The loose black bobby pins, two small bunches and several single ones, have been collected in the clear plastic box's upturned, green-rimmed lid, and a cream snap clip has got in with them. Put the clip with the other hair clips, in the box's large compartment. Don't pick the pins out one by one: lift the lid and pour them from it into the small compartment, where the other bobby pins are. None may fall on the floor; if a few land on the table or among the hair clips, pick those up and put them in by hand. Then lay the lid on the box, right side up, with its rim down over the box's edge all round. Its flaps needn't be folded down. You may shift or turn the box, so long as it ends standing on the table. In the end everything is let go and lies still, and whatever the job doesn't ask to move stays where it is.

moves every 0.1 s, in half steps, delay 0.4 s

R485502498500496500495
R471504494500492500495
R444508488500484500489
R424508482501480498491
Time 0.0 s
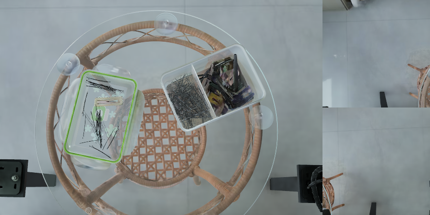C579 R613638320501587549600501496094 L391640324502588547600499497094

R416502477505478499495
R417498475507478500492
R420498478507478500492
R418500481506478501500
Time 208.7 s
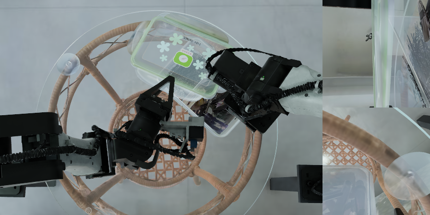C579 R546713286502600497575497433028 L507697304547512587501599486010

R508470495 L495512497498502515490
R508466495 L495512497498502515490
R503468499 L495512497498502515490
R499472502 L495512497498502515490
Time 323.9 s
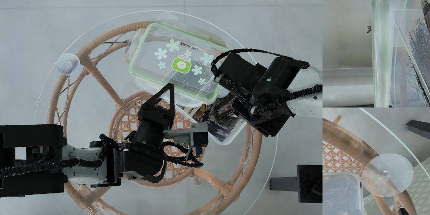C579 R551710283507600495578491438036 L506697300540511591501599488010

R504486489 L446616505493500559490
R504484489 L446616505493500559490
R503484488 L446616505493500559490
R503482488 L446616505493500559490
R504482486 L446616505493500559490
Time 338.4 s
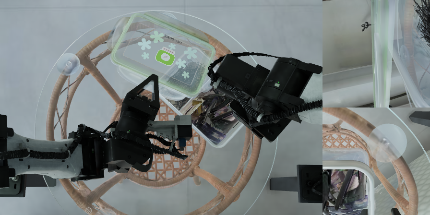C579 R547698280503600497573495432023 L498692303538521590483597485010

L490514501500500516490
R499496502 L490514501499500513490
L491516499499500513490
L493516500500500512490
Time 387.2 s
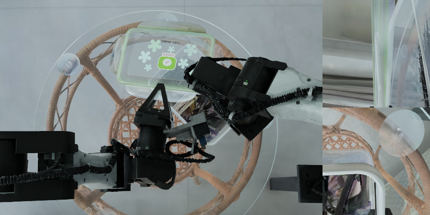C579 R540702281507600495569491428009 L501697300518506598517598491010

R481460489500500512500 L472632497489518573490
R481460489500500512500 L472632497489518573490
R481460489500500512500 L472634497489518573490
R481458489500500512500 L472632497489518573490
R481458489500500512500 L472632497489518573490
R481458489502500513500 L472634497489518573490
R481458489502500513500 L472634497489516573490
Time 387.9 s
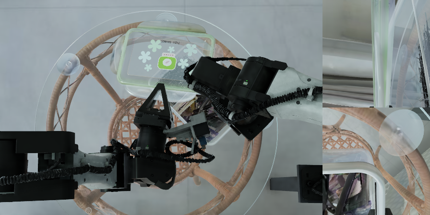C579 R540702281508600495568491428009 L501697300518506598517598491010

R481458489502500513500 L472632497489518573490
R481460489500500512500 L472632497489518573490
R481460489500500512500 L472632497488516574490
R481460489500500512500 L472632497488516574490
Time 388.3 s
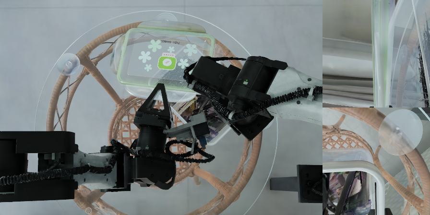C579 R540701281508600495568491428009 L501697300518506598517598491010

R481460489500500512500 L472632497489518573490
R481460489500500512500 L472632497489518573490
R481460489500500512500 L472632497488516574490
R481462489502500513500 L472632497488516574490
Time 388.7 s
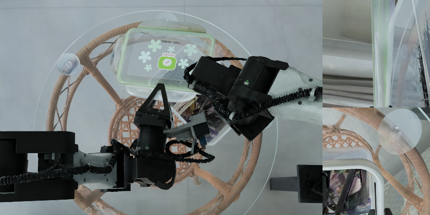C579 R540701281507600495568491427009 L501697300518506598517598491010

R481460489502500513500 L472632497488518574490
R481460489502500513500 L472632497489516573490
R482460487500500512500 L472632497488516574490
R481462489500500512500 L472632497488516574490
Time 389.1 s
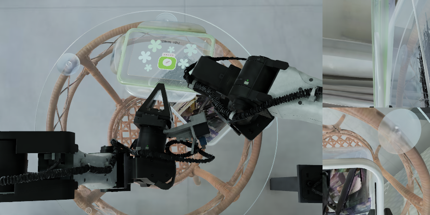C579 R540700281508600495568491427009 L501697300518506598517598491010

R481460489500500512500 L472632497488518574490
R481460489500500512500 L472632497488516574490
R481460489500500512500 L472634497488516574490
R482460487500500512500 L472634497489516573490
R482460487500500512500 L472632497488516574490
R482460487502500513500 L472632497488516574490
R482460487502500513500 L472632497489516573490
R482460487500500512500 L472632497489516573490
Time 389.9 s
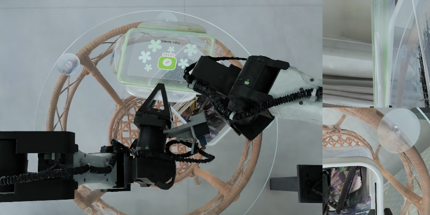C579 R540700281508600495568491427009 L501697300518506598517598491010

R482462487501500510500 L472632497488516574490
R482462487501498510500 L472632497488516574490
R480462490502498513500 L472632497488516574490
R454468514509502524500 L472632497488518574490
R447476526512502526500 L472632497489518573490
R454488526513502522500 L472632497488516574490
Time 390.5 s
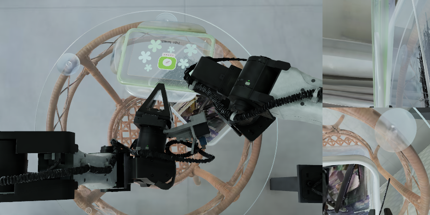C579 R542699279511599493568488427009 L501697300518506598517598491010

R464500521509502517500 L472632497488516574490
R468502518508500514500 L472632497489518573490
R473502518506500513500 L472632497488518574490
R477502514505500510500 L472632497488516574490
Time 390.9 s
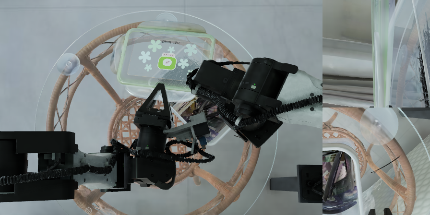C579 R542694276510599492568487428009 L501697300518506598517598491010

R485502510505500508500 L472632497488516574490
R490502505 L472634497488518574490
R498500503 L472634497488518574490
L472634497488516574490
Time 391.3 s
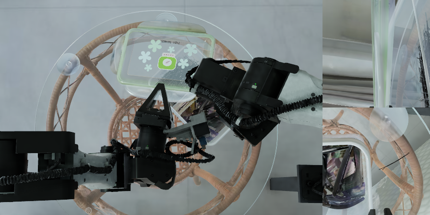C579 R539694278505600494568492427009 L501697300518506598517598491010

L472634497488516574490
L472634497488518574490
L472634497488518574490
L472634497488518574490
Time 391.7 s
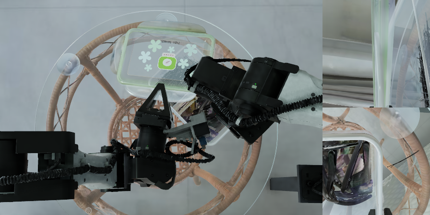C579 R537695279502600495569495427009 L501697300518506598517598491010

L472634497488518574490
L472634497488518574490
L472634497488518574490
R504502498 L472636497488518574490
L472636497488516574490
R504502498 L472636497488516574490
L472636497488518574490
R504502498 L472634497488518574490
R504502498 L472636497488516574490
L472636497488518574490
L476620497490518567490
R504502498 L480604498492518560490
L487586499491518553490
L494566499494518545490
L500548500493516538490
L506526501496516530490
L513508501496516526490
L517492503495514523490
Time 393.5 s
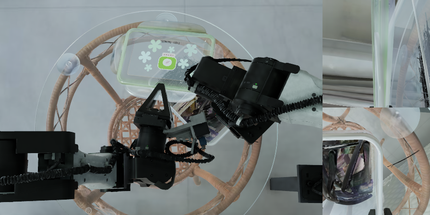C579 R537694279502600495569495427009 L501697300519506598517598491010

L520478502497512521490
L524464503498512520490
L526460504498510515490
L527454505498508508490
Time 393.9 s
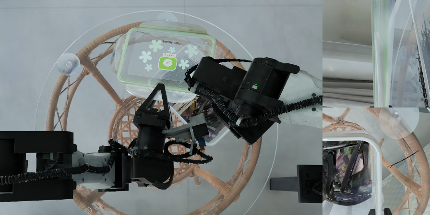C579 R537695279502600495569495427009 L501697300521506598515598491010

L526454504498508503490
L526454504498506499490
L525454506499506495490
L525454506499506495490
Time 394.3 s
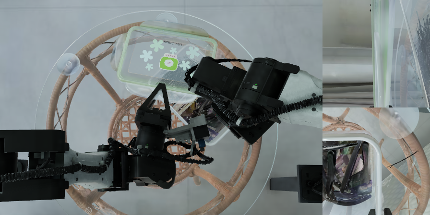C579 R537695279502600495569495427009 L502697300522509597505599489010

L525454506500506493490
L525454506500506493490
L523456505499504490490
L518460501500502488490
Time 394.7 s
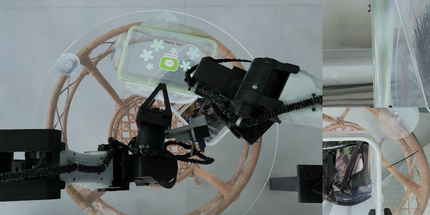C579 R537695279502600495568495427009 L502697300522510597501599489010

L510472499502500489490
L503486499501500494490
hold
hold
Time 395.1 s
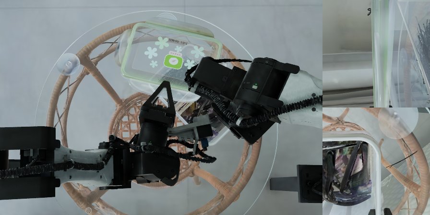C579 R538695279503600495568495427009 L504694301525512596500599488010

hold
hold
hold
hold
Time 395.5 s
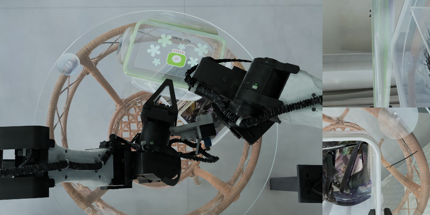C579 R538695279503600495568495427009 L505692301526511596501599488010

L498504499
L498506499
L498506499
L497506498
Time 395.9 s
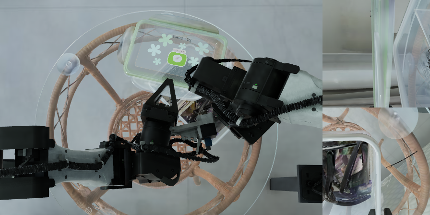C579 R538695279503600495568495427009 L505691301526510596504599489010

L497506498
R499500502502490501500 L490502489499502502490
R501498503502482501500 L482498480497506501490
R501498503504472500500 L461492460498512503490
R501496503506464501500 L449482441496516502490
R502496504508462502500 L452476436496518500490
R503498502508462502500 L453480434496518500490
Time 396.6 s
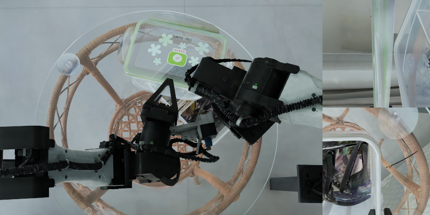C579 R538695279503600495569495428009 L505691301526510596504599489010

R502498504511462502500 L449492434495518504490
R499498506512460503500 L443504428497518510490
R495498509512468503500 L453508446498514508490
R494496510511468504500 L457508444498512508490
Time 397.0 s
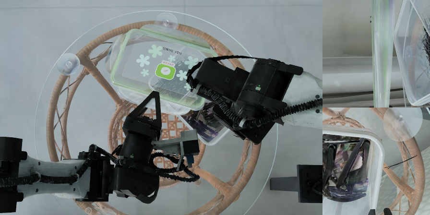C579 R538694278502600496578496438009 L498687293533511594502599488010

R491498511511468504500 L455510440499512509490
R492498509513464506500 L451510426501514510490
R491498511513470506500 L457512444501510510490
R488496512513468506500 L456512450501510510490
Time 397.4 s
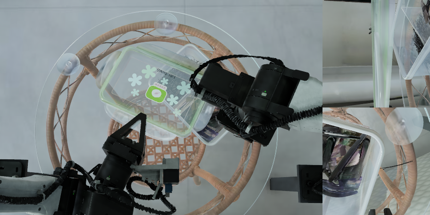C579 R540694277502600497587497451009 L492685281544513589500599485010

R486496515514466508500 L450512447504510509490
R487496513514462508500 L445508436504514509490
R487496513515460509500 L451504426505516508490
R485496514515458509500 L452500432506516506490
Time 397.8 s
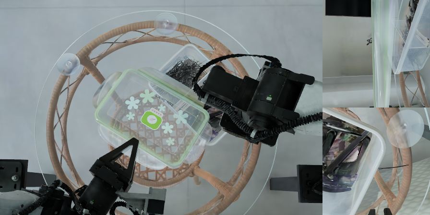C579 R541693276502600498593497463009 L489685269554515583498599484010

R483496513515458509500 L459494436507514504490
R483496513517454510500 L472480434504514498490
R484494511517448510500 L484468430501514494490
R482494515515458509500 L486470457503508495490
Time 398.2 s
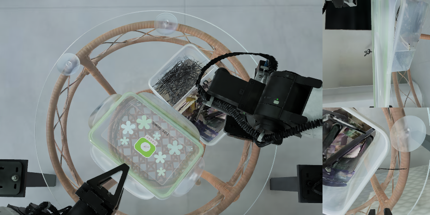C579 R543693276501600500598499478009 L484685256564517575494598482010

R481494516517458510500 L488478486505500496490
R482494515517454510500 L488484509508494498490
R483494513519448511505 L488486512510494499490
R480492514519444511505 L491484511508494498490
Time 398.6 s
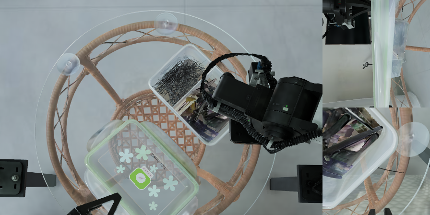C579 R544692275498600502600502498009 L481684242573519566492598481010

R477494514520442514500 L493484512508494498490
R475498515520440514500 L494486510508494498490
R476502513520440514500 L496488507505496499490
R476502513520440514500 L498492503
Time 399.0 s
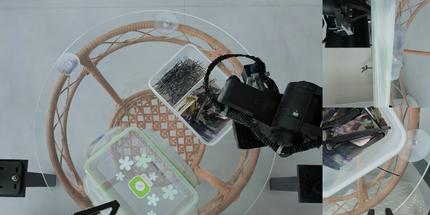C579 R545692274496600505598503519012 L480684241574519564492598481010

R474504512520440514500
R474504512518440516500
R472504511518440516500
R472504511517440518500
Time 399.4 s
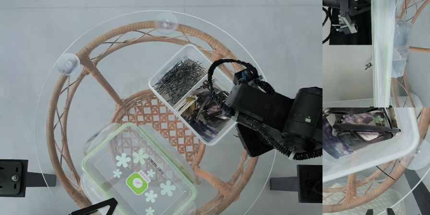C579 R546692274492599506590504544013 L480682242573516567493598483010

R467504513517440518500
R464506513518440520500
R461510514517440522500
R460514516517442522500
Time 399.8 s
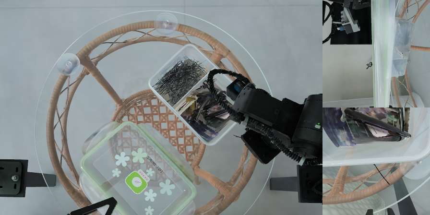C579 R548694273488599508574503567013 L479682242573516567493599484010

R463518515515448521500
R464518513514456520500
R466516514512464519500
R463506515512472519500
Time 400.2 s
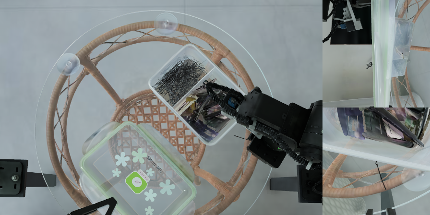C579 R549697273484598508553502585013 L479682242573516567493599484010

R465502516510480518500
R467500515509486517500
R473502514505490515500
R476504513505492515500
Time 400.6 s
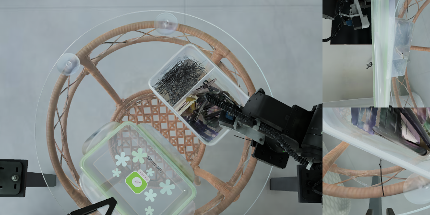C579 R550702272481598506535501594013 L479682242573516567493599484010

R476504513505492515500
R471498513505494515500
R467492515505496515500
R465490516507496516500
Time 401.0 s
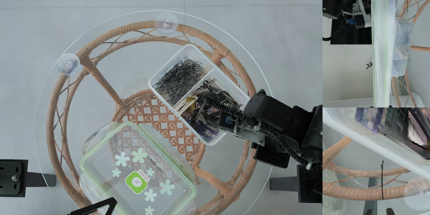C579 R550704272480598506529500596013 L479682242573516567493599484010

R467490515505498515500
R467490515505498515500
R470490515506498513500
R475492511505498510500
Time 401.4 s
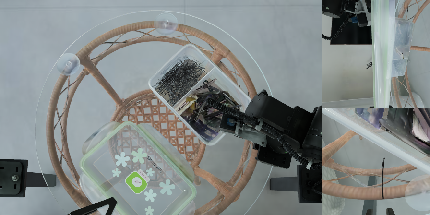C579 R551706272481598505528501596013 L479682242573516567493599484010

R483494509503498507500
R490496505
R495498501
hold
